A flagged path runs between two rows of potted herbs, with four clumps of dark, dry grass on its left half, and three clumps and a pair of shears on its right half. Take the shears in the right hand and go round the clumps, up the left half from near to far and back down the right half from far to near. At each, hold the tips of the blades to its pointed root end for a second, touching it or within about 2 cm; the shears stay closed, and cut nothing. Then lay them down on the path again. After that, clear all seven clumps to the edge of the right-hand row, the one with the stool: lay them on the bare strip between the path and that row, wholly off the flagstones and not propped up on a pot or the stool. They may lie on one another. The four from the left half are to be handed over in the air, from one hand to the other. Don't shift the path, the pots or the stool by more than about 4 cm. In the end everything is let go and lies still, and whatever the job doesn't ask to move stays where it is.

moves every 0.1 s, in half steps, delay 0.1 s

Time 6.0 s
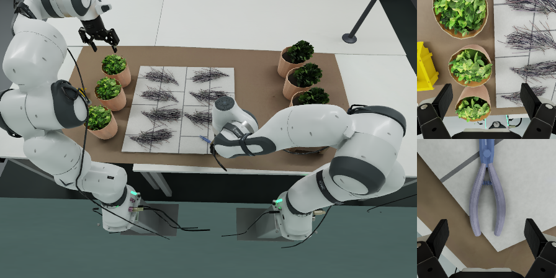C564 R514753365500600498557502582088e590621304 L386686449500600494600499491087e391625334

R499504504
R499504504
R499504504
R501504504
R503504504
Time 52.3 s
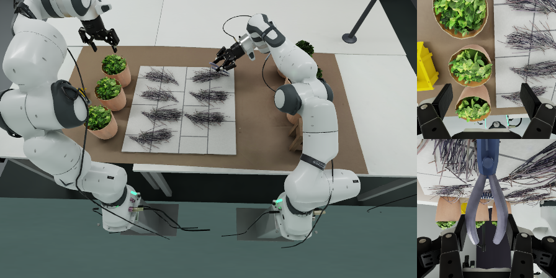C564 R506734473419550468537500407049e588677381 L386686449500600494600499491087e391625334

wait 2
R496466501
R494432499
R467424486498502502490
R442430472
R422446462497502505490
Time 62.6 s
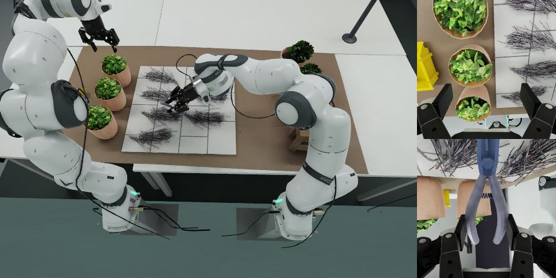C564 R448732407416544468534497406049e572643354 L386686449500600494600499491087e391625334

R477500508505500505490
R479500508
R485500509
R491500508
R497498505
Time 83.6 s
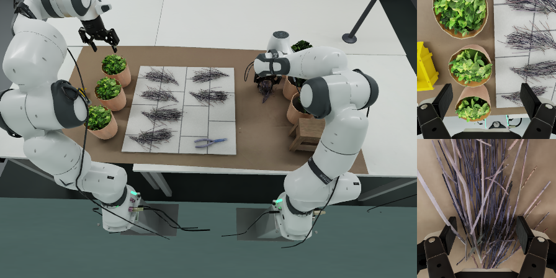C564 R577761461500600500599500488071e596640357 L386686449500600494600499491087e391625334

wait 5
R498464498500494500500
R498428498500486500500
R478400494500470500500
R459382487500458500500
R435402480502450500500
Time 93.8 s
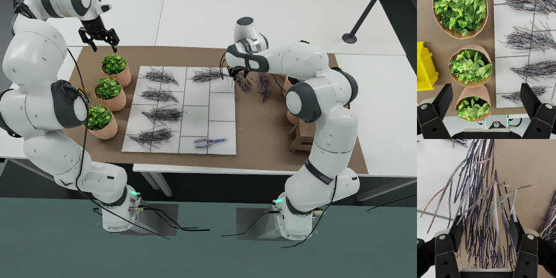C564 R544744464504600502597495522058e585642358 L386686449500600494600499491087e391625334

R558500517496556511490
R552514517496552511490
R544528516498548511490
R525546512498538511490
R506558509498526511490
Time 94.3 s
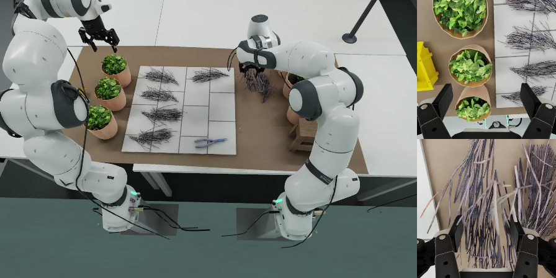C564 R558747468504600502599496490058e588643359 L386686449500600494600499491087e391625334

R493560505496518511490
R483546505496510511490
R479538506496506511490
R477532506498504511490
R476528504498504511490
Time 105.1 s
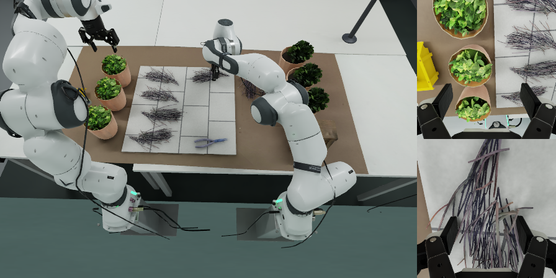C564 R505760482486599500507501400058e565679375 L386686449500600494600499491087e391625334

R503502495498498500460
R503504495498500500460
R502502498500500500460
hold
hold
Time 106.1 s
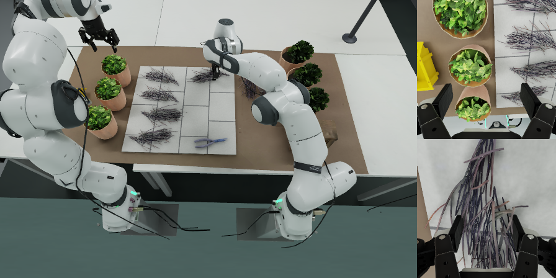C564 R505758482486599499509501400058e566676374 L386686449500600493599499490087e391625333

R521418480498482498490 L521526459503522495500
R536420467498474498490 L528534446505528495500
R548430454498470498490 L533536437507532493500
R563454437497466496490 L533540429509534492500
R573472425497464496490 L535542424509536492500
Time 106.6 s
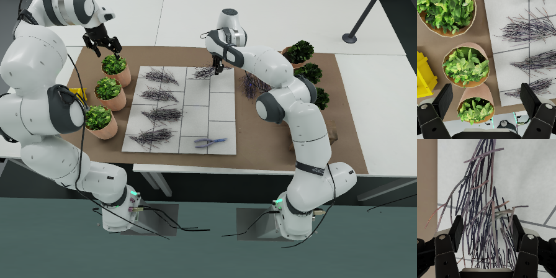C564 R510745478485599497524501403058e569666370 L389692442502600493597497475087e390624327

R575488421497464496490 L535542424508536490500
R579496420499464496490 L537544424508536490500
R579498420501464496490 L538544424508538490500
R577498422504464497490 L539544425508536490500
R579496424504464497490 L541544425508536490500
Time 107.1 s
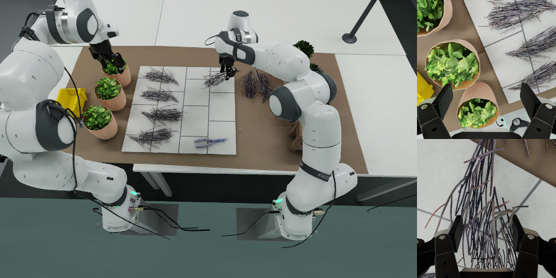C564 R522744464486599492547499411058e576650362 L394700431504600494589494454087e388623315

R580494426504464497490 L541544427510536488500
R580492428504464497490 L541542427510536488500
R579492432506464497490 L541542427510536488500
R579490432505464495490 L543542427510536488500
R578490437505464495490 L544540429510536486500
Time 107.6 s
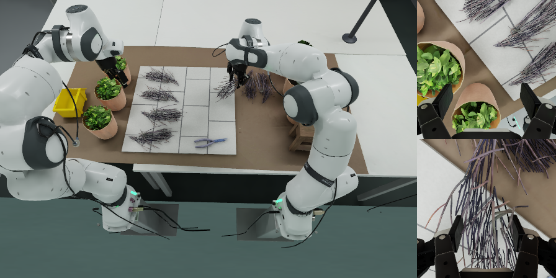C564 R536744450487599489566500425058e583638352 L399708420506600495576492435087e386624304

R578490437505462495490 L544540429508536486500
R580490440507462495490 L544540429508536486500
R581490442507462495490 L542540429510536486500
R583490442507462495490 L542540429510536486500
R583488444507462495490 L542540429509536484500
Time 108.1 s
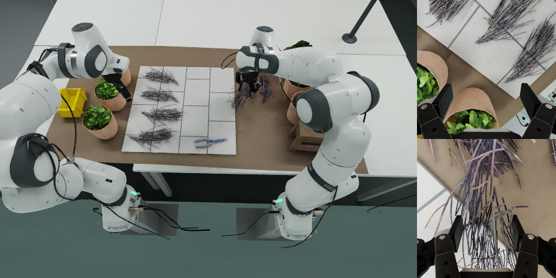C564 R548745436489598486582501442058e588631341 L405716408509599495559491420087e382625295

R581486446507462495490 L542540429509536484500
R581486446507462495490 L542540429509536484500
R581486446507462495490 L542540429509536484500
R582486448507462495490 L542538431509534484500
R582488450509464492490 L545542426509538484500
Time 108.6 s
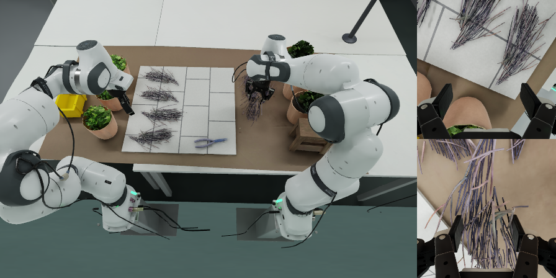C564 R561745423492598484593502463058e592626331 L410724397512599494539490409087e378629287

R583490452509464492490 L548546422509540484500
R567490467509472494490 L543538435509534484500
R562504472507474495490 L541544439509530484500
R559516479507476495490 L538552444509530484500
R548514493507482495490 L531540458508522486500
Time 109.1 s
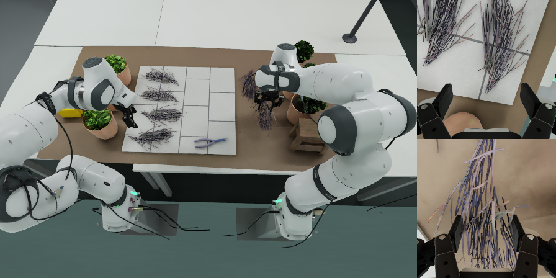C564 R571747412495599484598502481058e595623322 L415733386515599493518491402087e373632281

R539524503507486495490 L528546464506518487500
R530526511505490493490 L525544473506514489500
R527528515505492493490 L525546479506514489500
R524518520505494493490 L521534484506510489500
R521518527505494495490 L518530488504508491500
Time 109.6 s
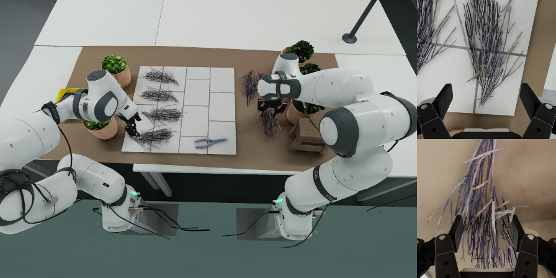C564 R574754407496599484599502486058e595623321 L417742382517598493508492401087e370633280

R518518533505496495490 L515526493502506491500
R519520535505496495490 L515526495502504491500
R517520535503496493490 L514526497503504493500
R517520535503498493490 L514526497501504494500
R515518536503498493490 L514526499501504494500
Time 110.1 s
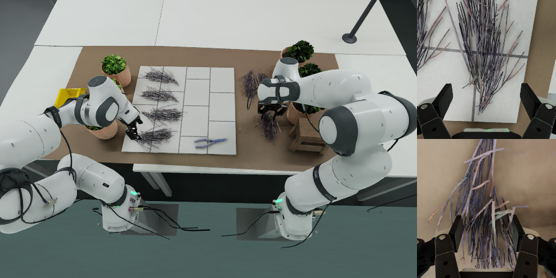C564 R575757407496599485599502487058e595623322 L418745381519598494506493400087e369633281

R515518536503498495490 L512528500501504496500
R515516536503498495490 L512526500
R515510536503498495490 L512520500
R515504536503498495490 L512514500
R515500536503498495490 L513508502
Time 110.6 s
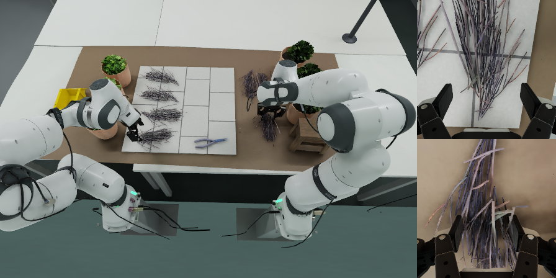C564 R575760407496599485599502487058e595623324 L418748380519598494505493400087e370632283

R515498536503496495490 L511506502
R513498534503498495490 L510506500
R507500527 L508504499
R502502520 L504502499
R498502511
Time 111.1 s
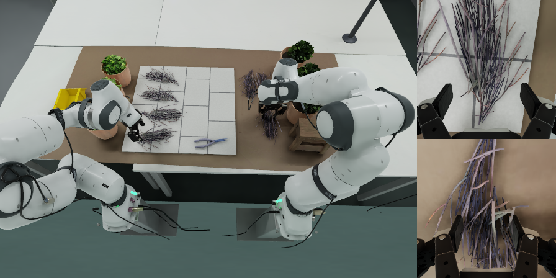C564 R577760411498599487599501488058e595624326 L419749381520598494504493400087e369632284

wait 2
R499496494
R499496494
R499496494
R499496494
R499496494
R499496494
R499496494
R499496494
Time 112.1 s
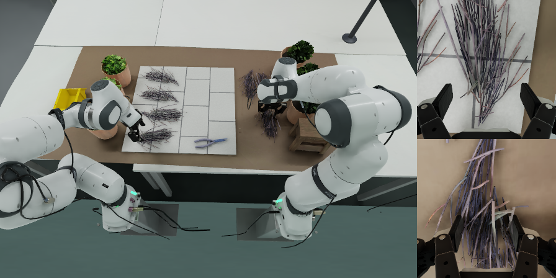C564 R577761412498599487599500488058e595624327 L419749381521598494504493400087e369631284

R499496494
R499496494
R499496494
R499496494
R501498494
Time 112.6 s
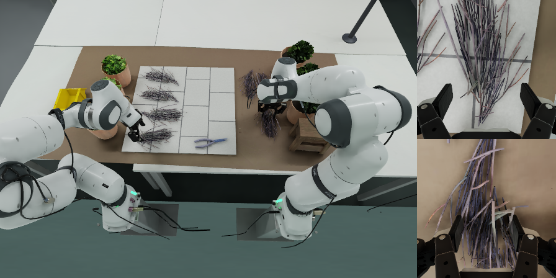C564 R577760412498599487599500488058e595624327 L419749381521598494504493400087e369631284

R501498494
R501500496
hold
hold
hold
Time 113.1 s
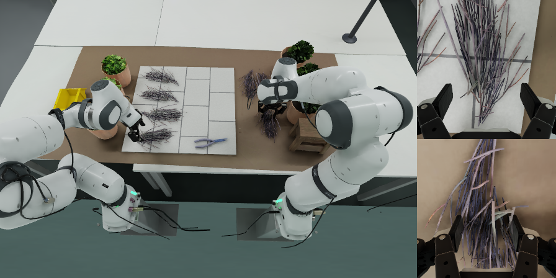C564 R577760411498599487599500488058e595624326 L419749381521598494504493400087e370631284

hold
R500500502500500500514 L500518500
R500500502500500500514 L500536500
R500500502500500500514 L500556500
R500500502500500500509 L499572496
L501560494
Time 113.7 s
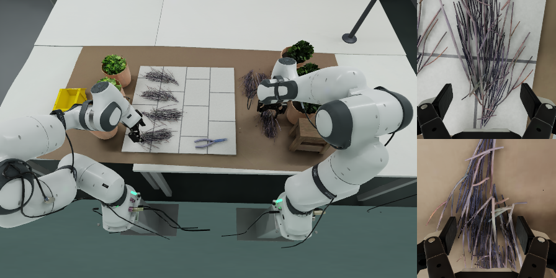C564 R577760411498599487599500488071e595624326 L419753381521598496505495400087e370630286

L503542493
R500470502 L503524495
R500440502498504500500 L506512497
R498432502 L506506497
R492414510500512500500 L504502499
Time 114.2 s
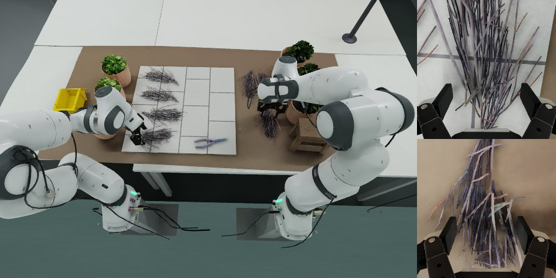C564 R577755411498599486599500487071e595623323 L419759381520598495504494400087e372628292

R483410516500518502500
R475406519500522502500
R455418529498532502500 L500500500500500500460
R434432537499540504500 L500500500500500500460
R437458532497534507500 L500500500500500500460
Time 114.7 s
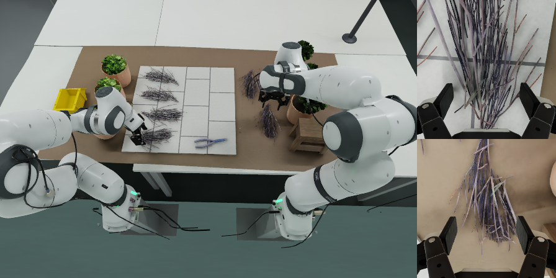C564 R574739414498599487596498471071e596622317 L420759381521598494504493400069e372628293

R424474539496536509505 L500500500500500500460
R415484545494542511505 L500500500500500500460
R403486555494550511507 L500500500500500500460
R394490563494554511500 L500500500500500500460
R390492565492554512500
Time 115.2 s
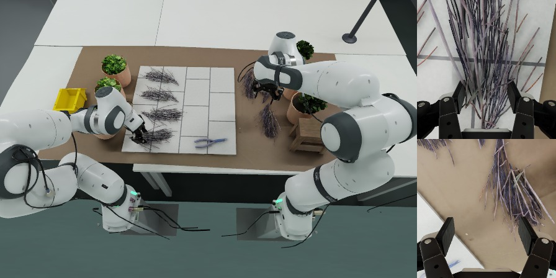C564 R562732420494599490584499446078e594622319 L420759381521598494504493400058e372628293

R390494565492554512500
R391492567492554514500
R391492567492554514500
R396492564492550514505 L500470500
R402492561492548512505 L500440500
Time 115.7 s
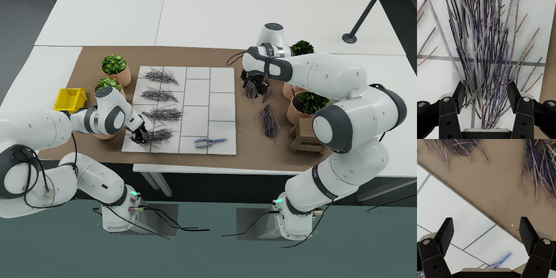C564 R547729429489599493561501421078e591624326 L420759381521598495504494400058e372628292

R414496553492540512505 L500426500
R419498548492536512500 L512408510500498500490
R421500545492534512500 L524402518
R421498545492534512500 L533398522500492502490
R434502537494526511500 L527422515500492502490
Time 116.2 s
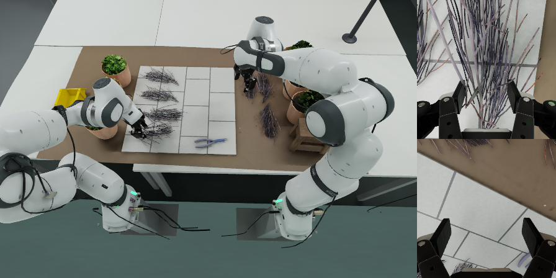C564 R536726436486599495541501409083e589627332 L423746385522597495503494400058e370629289

R425504534494524511504 L541444523498492502490
R415504532494526511500 L553464531498492502490
R401504535494530511500 L565474543496490503490
R411506533494524511500 L553484541495492505490
R409512525496516511500 L557492552495492507490
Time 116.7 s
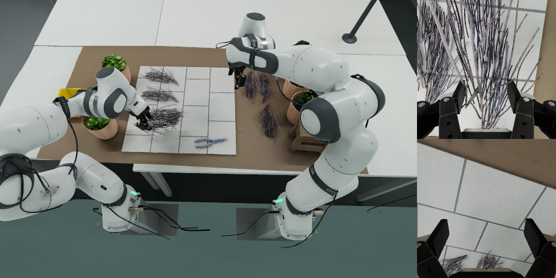C564 R525724439485599497525501403087e586628336 L432739390524597496506494400058e372628292

R410516521496510511500 L562496561497492507490
R405520516496508511500 L572494568497490507490
R417518516498506511500 L559494556497492507490
R438518518498506509500 L562494558497492507490
R459516520498504509500 L564494561499490504490
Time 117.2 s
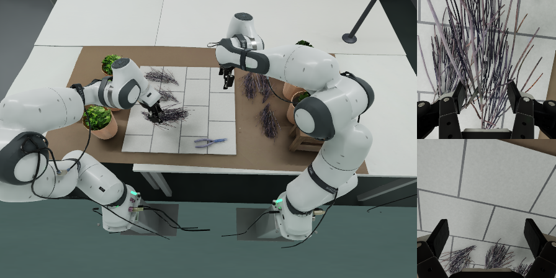C564 R514724438483599496521500402087e583630339 L443738399522597495508493401058e379624306

R472516522500502508500 L571490566498490502490
R475514521500502508500 L557492556498490502490
R477514519500502508500 L560492558499490504490
R477514519500502508500 L564490561499490504490
R479514516498502509500 L573488566498490502490
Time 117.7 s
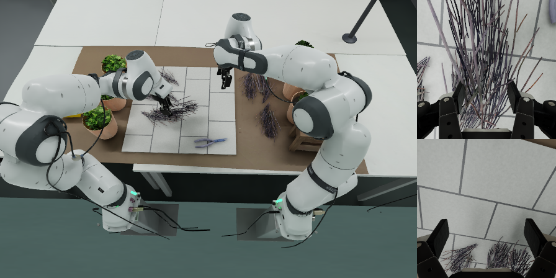C564 R513725439482598497520500402087e582631340 L454738409522597496511493401058e388623317

R482512512497500507500 L561490556498492502490
R487506508 L562492560498490502490
R494500503 L564490561498490502490
R498496498 L571488566498490502490
R501494496 L559488556498490502490
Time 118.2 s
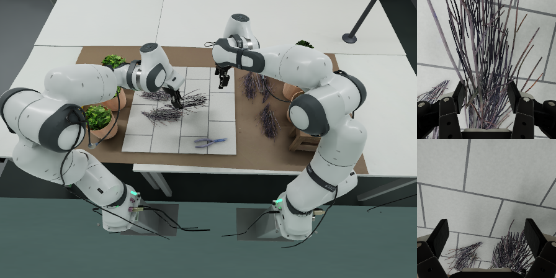C564 R510727441480598496518500402087e581633343 L467737419523597497513494401058e397624327

R503494495 L561488556496490503490
R505496493 L559488554496490503490
R505498493 L557486552496492503490
R505498493 L552486547494492503490
R505498493 L539486535494492503490
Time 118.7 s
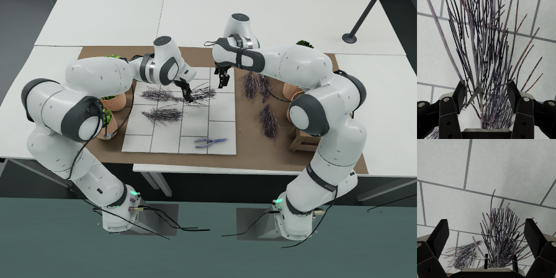C564 R510726442479598496520500402087e581633343 L478737428523597499516495401058e405627335

R505498493 L530486529494492503490
R505498493 L523484524494494503490
R505498493 L518482519494494503490
R505498493 L516482517496494503490
R505500493 L513484516496494503490
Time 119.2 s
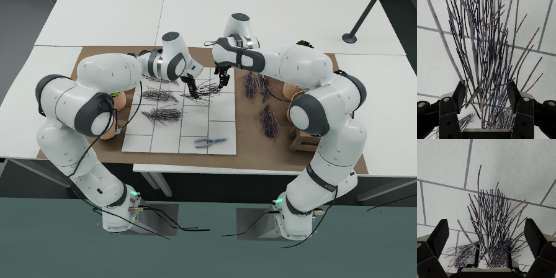C564 R510726442479598496520500402087e581633343 L484737433522597499516495402058e410629339

R505500493 L513484514496494503490
R503502495 L511486514494492503490
L510484512494492503490
L504486509494494503490
L501486506496494503490
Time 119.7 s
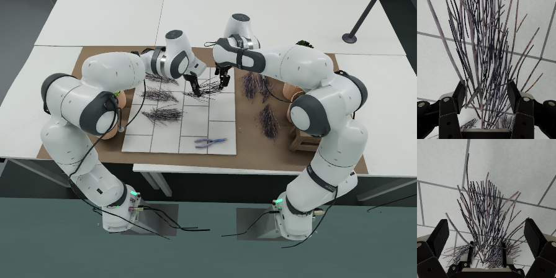C564 R511726441480598496520500402087e581632342 L486736435522597499517495402058e412630341

L496486503496494503490
L496484501496494501490
L494484501496494501490
L494484501496494501490
L494486501496496503490
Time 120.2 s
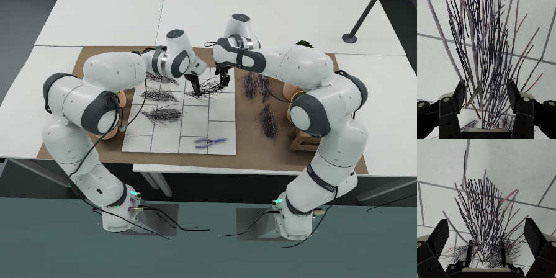C564 R511726441480598496520500402087e581632342 L487736435522597498518494402058e412631342

L492488501
L492492501
L492498501
L494500499
L496502499
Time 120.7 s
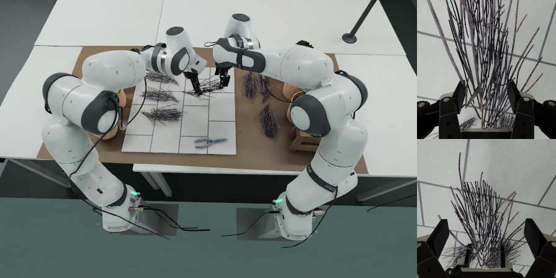C564 R511726441480598496520500402087e581632342 L487735436522597497520492402058e412631342

L496500499
L496500499
L496500499
L496500499
hold
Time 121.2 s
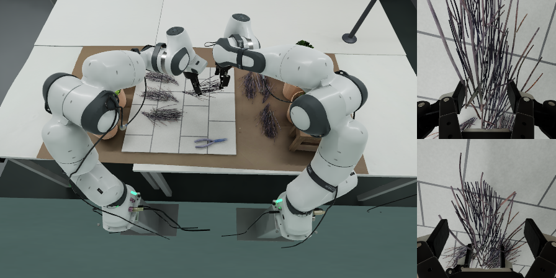C564 R511726441480598496520500402087e581632342 L486735436521598497520493402058e412631342

hold
hold
R496522501
R492544500
R486564499
R480580504
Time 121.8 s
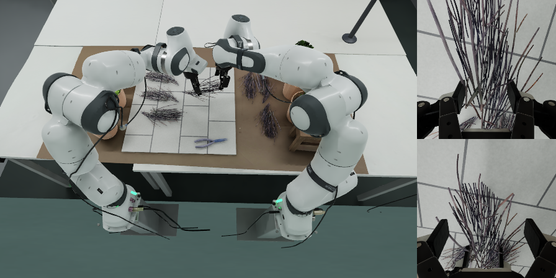C564 R510729440480598495520499402087e581633343 L486735436521598497520493402058e412631342

R483566505
R485546509
R489524508
R492510510
R491506508504500501460
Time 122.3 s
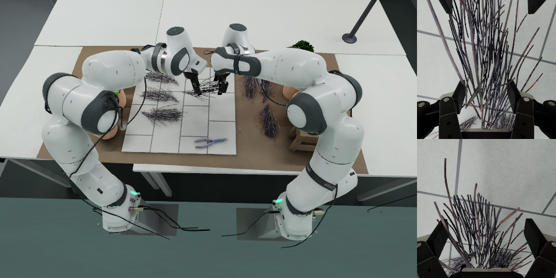C564 R509736439480598494520498402087e580634345 L486735436521598497520493402058e412631342

R491506508504500501460
R493506505504500501460
R494508503502500500460
R498508502502500500460
R501506504502500500460
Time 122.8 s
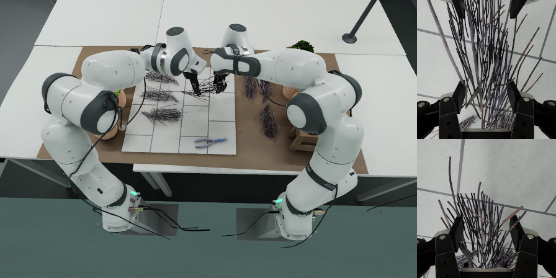C564 R508737440479598495520500402057e580634345 L486735435521598497520493402058e412631342

R501504504502500500460 L504498501
R501504504 L504498501
R501504504 L504498501
R501502504 L504498501
R501502504 L504498501
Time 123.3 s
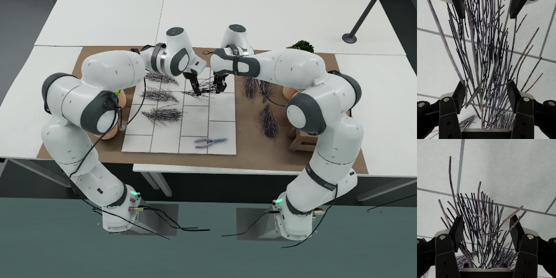C564 R508737440479598496520500402057e579634345 L485735435520598497520493402058e412631342

R503502504 L506498501
R503502504 L506498501
R503502504 L506498501
L506498499
L506498499
L506498499
L506498499500500498529
L506498499500500498529
L506498499500500498530
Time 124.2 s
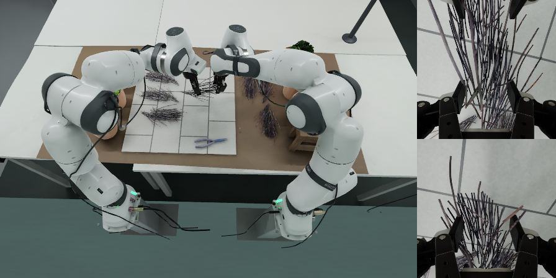C564 R508737440479598497520501402057e579634345 L486735436521598498520493402066e412630342

L502500500500500498522
R501496496 L496504503498498500509
R501492496 L493508505
R501492496 L493510505
R501492496 L493510505
R501492496 L494510503
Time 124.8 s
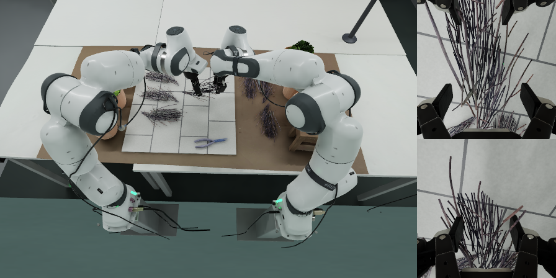C564 R508738441479598497520501402057e579635345 L487734435522598498520493402087e411630341

R501492496 L496510503
R501492496 L498508500
R501492496 L500504500
R531494502 L487476498
R560496507 L473448497
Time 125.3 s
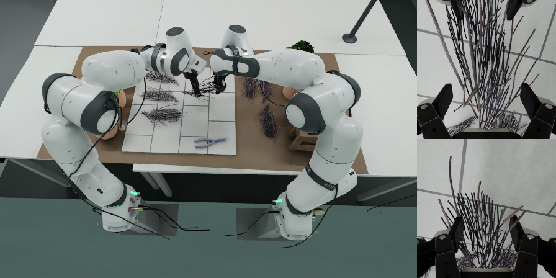C564 R508737440479598496520500402057e580634345 L486735435521598497520493402087e411630341

R573498511 L467434498
R590504501498490500490 L444434486502506500500
R595508488498480500490 L422446476504510499500
R596510480498474502490 L404460467506514499500
R582510470498472502490 L392482457506518501500
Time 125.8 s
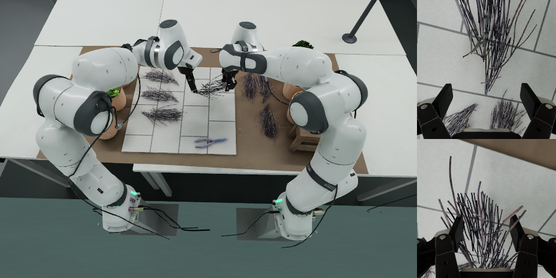C564 R523737443481598494529500404057e583633344 L478726435522597496519492402087e407628338

R569510465498470502490 L389498450506520501500
R556510461498468502490 L390510445507520503500
R538508466501478504490 L416508455507516503500
R534508467501478504490 L417510457509516502500
R534508465501474504490 L415512461511518502500
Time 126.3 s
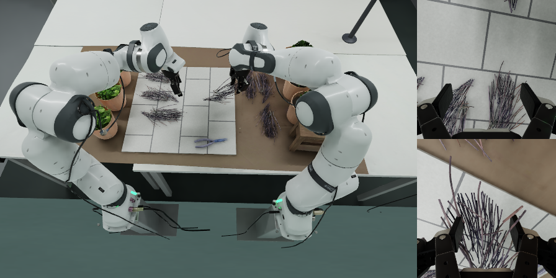C564 R533738439483598491546500411057e586631342 L463728428522597494510491401087e399625330

R538510462498470502490 L403516461513520504500
R531508468498478502490 L417512469513516504500
R531508468500478502490 L414510465515516503500
R531510468500474502490 L412510464515518503500
R536510463500470502490 L403514459515520503500
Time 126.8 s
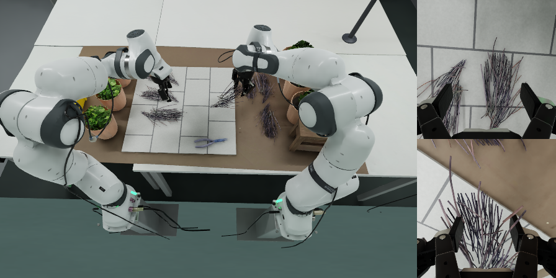C564 R538740435484598487561500421057e588630340 L449731423522597494502493400087e393624324

R531508468500476500490 L418510467513516504500
R536510465500472500490 L418518467513516502500
R543510459502464500490 L418526467513518504500
R540510464502468498490 L430526473513516504500
R549512458502464498490 L438542475513514504500
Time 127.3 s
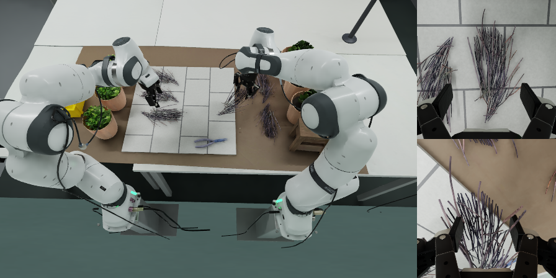C564 R542741430485597483576501435057e589629337 L436736418522597494494495400087e388623319

R555512455501458496490 L447556477513514504500
R562518450503450495490 L460572483511512504500
R564522449503446495490 L469582488511510504500
R563534447503446495490 L481562495509508504500
R563546447503448495490 L492540500507506503500
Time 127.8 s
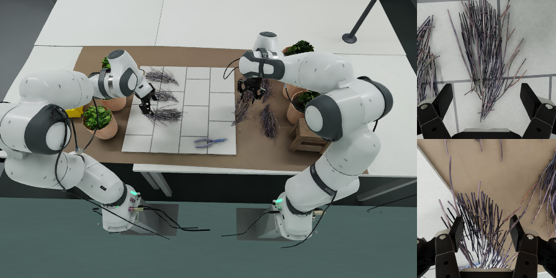C564 R549744423490597480592501461057e590627335 L429748415521598496490498400087e387623319

R553556457503458495490 L499518504506506501500
R541560470506470497490 L501506506506506501500
R531558482506478497490 L503502506506504499500
R525544491507486497490 L503502506506504499500
R520540498506492497490 L503502504506504499500
